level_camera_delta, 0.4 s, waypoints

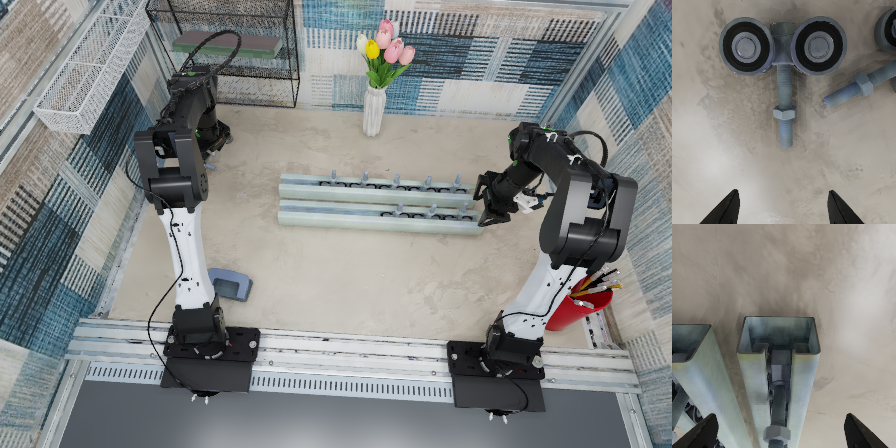R 369 795 513, -25 97 0, -5 -1 -100, 74. L -317 790 677, -17 98 10, 53 1 84, 51. Camera 877, 1 86 51, 100 -2 0

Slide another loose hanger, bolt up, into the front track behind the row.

R504519505502500500501 L494524509502497500481
